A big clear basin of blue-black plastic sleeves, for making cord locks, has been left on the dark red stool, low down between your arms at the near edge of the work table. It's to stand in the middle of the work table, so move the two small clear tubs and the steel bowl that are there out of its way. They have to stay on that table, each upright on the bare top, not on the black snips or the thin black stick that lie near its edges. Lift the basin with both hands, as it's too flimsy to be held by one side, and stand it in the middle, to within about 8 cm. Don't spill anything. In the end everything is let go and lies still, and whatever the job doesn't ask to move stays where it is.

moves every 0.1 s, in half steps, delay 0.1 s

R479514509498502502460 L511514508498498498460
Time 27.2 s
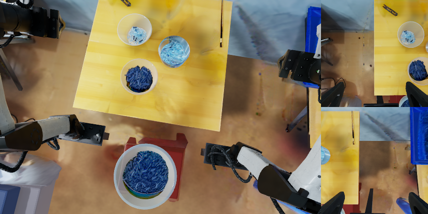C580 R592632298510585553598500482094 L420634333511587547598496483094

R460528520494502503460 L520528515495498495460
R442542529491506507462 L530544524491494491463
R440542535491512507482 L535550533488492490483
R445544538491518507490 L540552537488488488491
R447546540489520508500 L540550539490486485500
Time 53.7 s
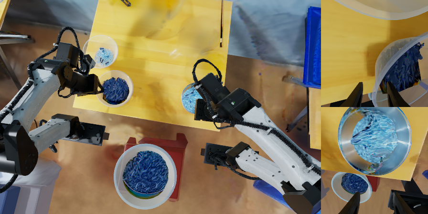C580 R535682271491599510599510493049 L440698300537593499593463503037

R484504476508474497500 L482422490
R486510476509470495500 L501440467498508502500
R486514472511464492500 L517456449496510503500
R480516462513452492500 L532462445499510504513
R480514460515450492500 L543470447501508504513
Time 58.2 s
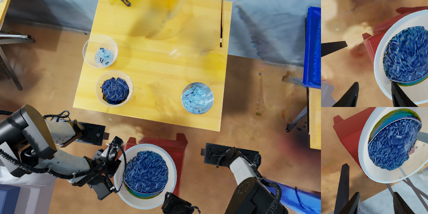C580 R510719195479595525419469550049 L452727233524596514586486450050

R504560512505500505500 L519528493500496484500
R509566517507500503500 L514534502504498487500
R511552521510500501500 L513524506506498489500
R511544521508500501500 L515518504504498487500
R509538519508502501500 L515514504504498487500
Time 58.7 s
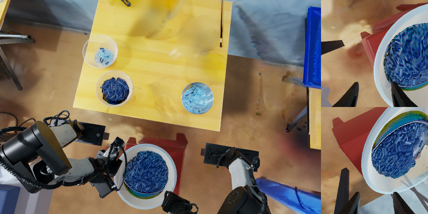C580 R510729193477595523419468549049 L453734231525596512586483451050

R511540523508502501500 L509516509506496489500
R516540526510502499500 L508514511509496491500
R516536526510502501500 L508512511508498489500
R516536526510502499500 L510512511508498489500
R518536528510502499500 L508512513509498491500
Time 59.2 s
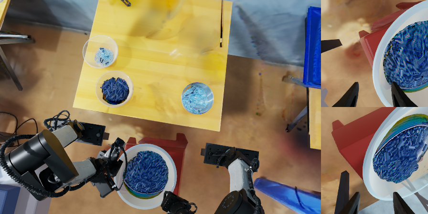C580 R509733193476595522419468549049 L453737230526596511585483451050

R518534530512502498500 L508510513509496491500
R518526530512502498500 L508506513509496491500
R516522528512502498500 L508502515509496491500
R516516528510502499500 L508500515509498491500
R516516530512502498500 L507498517509498491500
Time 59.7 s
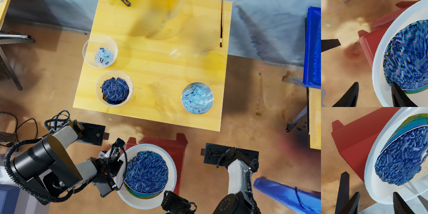C580 R510736192476595522419468550049 L453739230526596510585482451050

R516516530512502498500 L507498517511498492500
R516516530512502498500 L507498517511498492500
R516514526510500499500 L506498515509498493500
R511508519506500499500 L504498512507498495500
R503502508 L501498508506498497500
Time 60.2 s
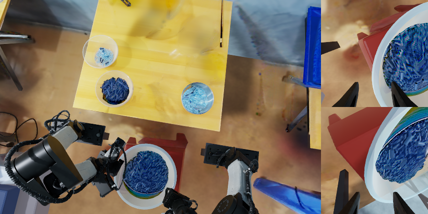C580 R512737196477594526419467549049 L454738231529595513585480451050

L499500506
L499500504
L497500505
hold
hold
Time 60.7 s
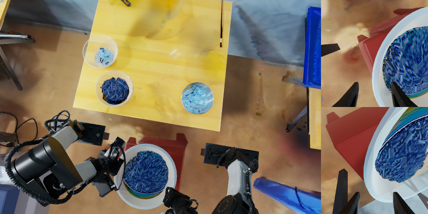C580 R512738196477593527419466548049 L454738232530594515585480452050

hold
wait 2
L501500496
L501500496
R493502483500510500500 L516510498502510498500
R485506466500520500500 L529522502507520495500
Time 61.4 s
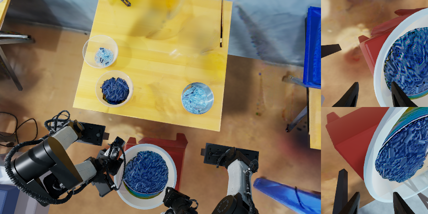C580 R512738196477593527420466549049 L454738233530594516585481451050

R483528468500520500500 L530542498505520493500
R489544481502516498500 L531554487501516492500
R499554506503510495500 L531554475494510489500
R493554509501506496500 L536550469490506487500
R500500500500500500500 L500500500500500500500
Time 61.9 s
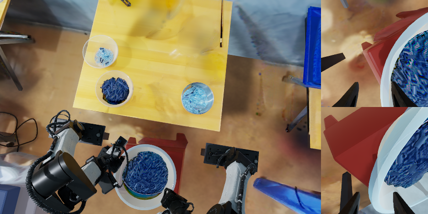C580 R511746194480593531423466554049 L455744236531593522581486443050

R500500500500500500500 L500500500
R498494498 L494476503
R496492501 L493492509
R496492501 L488498516
R496492501 L490498514
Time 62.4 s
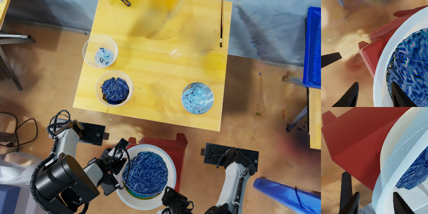C580 R512748195481593532423466554049 L456745234532592521581485443050

R496492501 L492498511
R496492501 L491498509
R496492501 L493498507
R498494500 L495498505
R498494498
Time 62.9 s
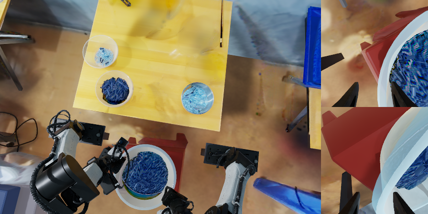C580 R512748195481593532423466554049 L455745236531592522581486443050

R498494498 L501498496
R498494498 L501500496
R498494498 L499500496
R500496500
hold
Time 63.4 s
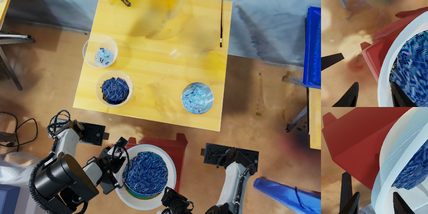C580 R511747194481593531423466554049 L455745236531592522581486443050

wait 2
R500502502 L503502490496502499500
R498506500 L508502483493502497500
R496508499500502500500 L511504476491504495500
R494510499 L516508471487504492500
R490514497 L514516472487504492500
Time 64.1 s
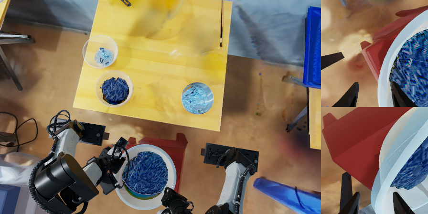C580 R511747194480593531423466554049 L455745235531593521581485443050

R487516496498502500500 L515524476489504494500
R489516496 L508522485493504497500
R489518496 L506524489495504497500
R489520496 L508522487495504497500
R489522494498502500500 L506524489
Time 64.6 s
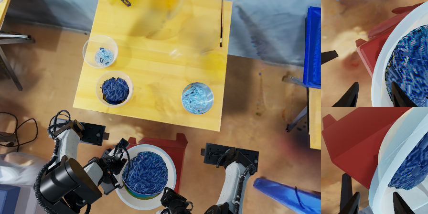C580 R510747194480593531424466555049 L457747233533593517581481444050

R489524496 L509524491
R491528495 L510524486
R491528495 L512524484
R491526495 L512520482495504497500
R493524495 L512514484495502497500
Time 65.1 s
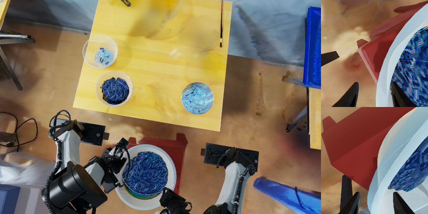C580 R509747193480593531424465555049 L456750233533593517581482443050

R493522497 L510510484495502497500
R495522497 L510510486
R495518497 L508510487
R495512495 L508510489
R495504493 L507508491
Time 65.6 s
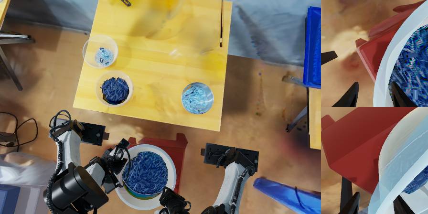C580 R509750194481593532424466555049 L457751232533593516580481444050

R495502495 L505504493
L503502495
hold
hold
hold
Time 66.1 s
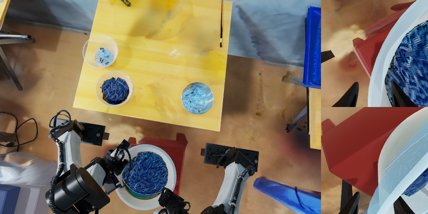C580 R508750193480593531425465556049 L458752231534593515580479443050

R504502501
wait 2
R502500500498500500493 L500500502500500500492
R502500500498500500493 L498500502502500500492
R502500502498500500495
R505500503
R505500505
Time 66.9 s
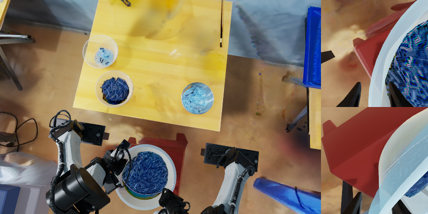C580 R508751192480593530425466556043 L458752231534593515580480443043

R505498503
R500498502500500500490 L500500502500500500490
R500498500500500500490 L500500502500500500490
R500498500500500500494 L500500502500500500494
hold
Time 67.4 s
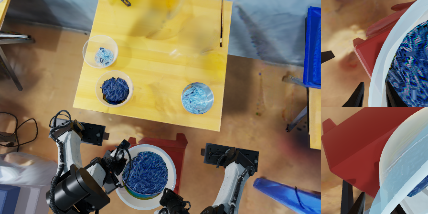C580 R508751193480593530425466556033 L458752231534593515580480443033

hold
hold
R498498498500500500467 L500500500500500500468
R498498498500500500467 L500500500500500500468
R502498498500500498483 L495502505503502504481
R502498498498500498483 L493502507503502504481
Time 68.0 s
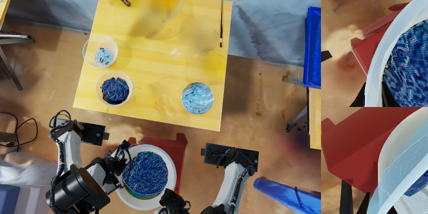C580 R508751193480593530425465556018 L459752230536592514579477443020

R501498496498500498483 L493502505503502504481
R502486498 L494490503
R502474498 L494478503
R502452498 L494454503
R500430498 L494434503
R501438496 L496444503
R504456497 L501464506
R506478501 L498486512506500501490
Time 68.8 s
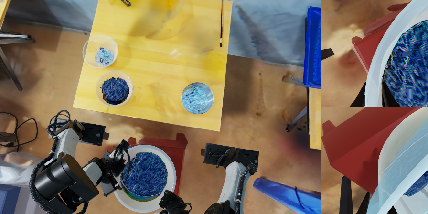C580 R507744193478593530425464556018 L458745230535593512580478444020

R506482501 L498490512506500501490
R506482501 L497490510506502501490
R506482501 L497490510506502501490
R506484501 L497492510506502501490
R506486499 L497494508506502501490
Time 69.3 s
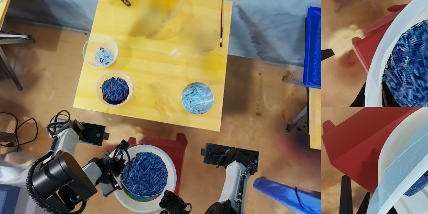C580 R508743193478593530425464556018 L458744230535593513580478444020

R504492497 L495498507
R501494496 L493502507
R499498496 L493504507
R499498494 L493504507
R497500494 L493504505503502506490
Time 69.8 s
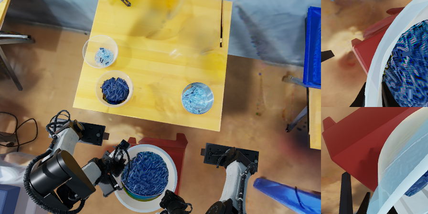C580 R508742194480593531424465555018 L459743230536592514579477444020

R497500494 L493504505503502506490
R497500494 L493504505503502506490
R497500494 L493504505
R497500496 L493504505
R497500496 L493504505
R497500496 L493504505
R497500496 L493504505
R500472498 L499476504
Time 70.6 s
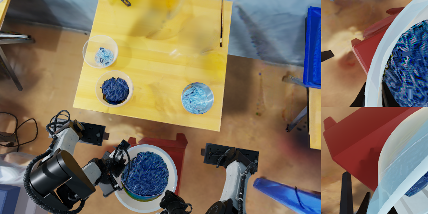C580 R508742193480593531424466555018 L459743230536592514579477444020

R502444500 L505446503
R508402499 L510404503
R514374500 L515380504
R521362503 L519366505
R521360507507500503490 L522362509508498501490
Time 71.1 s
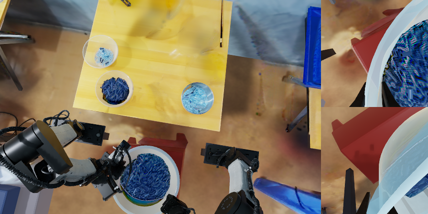C580 R510727192481594527424469557019 L461728229535593511579477443020

R520360509508500503490 L520360511508500503490
R515358508508500503490 L520360511508500503490
R516356512508500503490 L520358515508500501490
R516356516508500503490 L521360517508500501490
R514370526510498503490 L520374527508498501490
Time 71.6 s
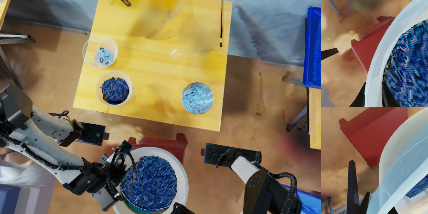C580 R515698191481595527424469558019 L465700228534593511579478443020

R513384534510498503490 L521390535508498499490
R511404547510498503490 L519410548508498499490
R508414553508498503490 L516422554508498499490
R503426564508498503490 L513432565506498499490
R500432571508498503490 L510440571506498499490
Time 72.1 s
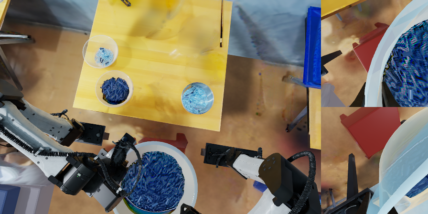C580 R519677197482595527425469558019 L469679234534593511579478442021

R497444577510498503490 L512452579508500499490
R496452581510498503490 L512460583508500499490
R494464586510498503490 L511470589508500499490
R495472590511498504490 L512478593508500499490
R495484594513498504490 L512488595510500499490
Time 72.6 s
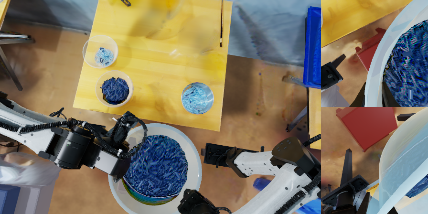C580 R520667211482595525426470560019 L471669249535593509578477442021

R494494596514498502490 L510492598512500498490
R494500596514498502490 L510496600512500498490
R492502596514498502490 L511502602514500498490
R490506596516498502490 L511504602514500498490
R492506596516498502490 L511502603514502498490
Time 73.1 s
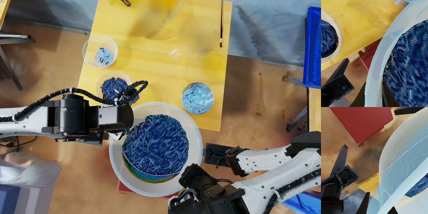C580 R521664228482595524426471561019 L472667266535594507578475442021

R492506596516500502490 L513502605516502498490
R494504598516500500490 L516500609518502497490
R495504602518498499490 L516496613520502497490
R493504606520498499490 L515494617522502497490
R493504608522498499490 L516492621524502497490
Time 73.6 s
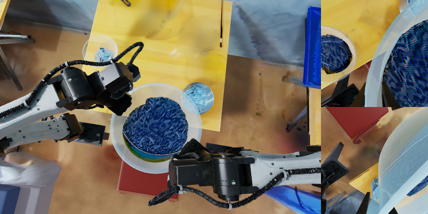C580 R521664244481596521428472563019 L473669282534594502577473443021

R494502610522498497490 L518488625528502496490
R496502612522500497490 L521486628530504496490
R494502614522500497490 L521484632532504495490
R495502616523500495490 L520484637532504495490
R491502619523500493490 L516484639534504497490
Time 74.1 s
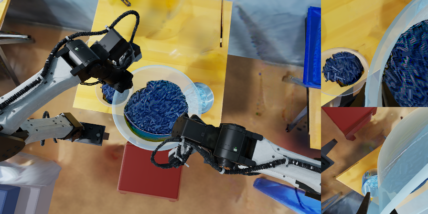C580 R522665260479596521429471564018 L474670298535594498577470443020

R489500621523500493490 L516484641536504499490
R492496622521500493490 L517482643536504499490
R492494624521500493490 L515480643536502499490
R490494627521500493490 L513480646536502499490
R488494627521500493490 L513478646536502499490
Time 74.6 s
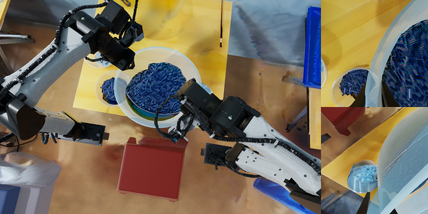C580 R522666277480596521430471565018 L475671316536593496575469442020

R490494629523500495490 L513478648536502499490
R491494631523500495490 L514478650538502498490
R491494631523500493490 L514478650538502498490
R491494633521500493490 L512478652538502500490
R491494635521500493490 L510478654538502500490
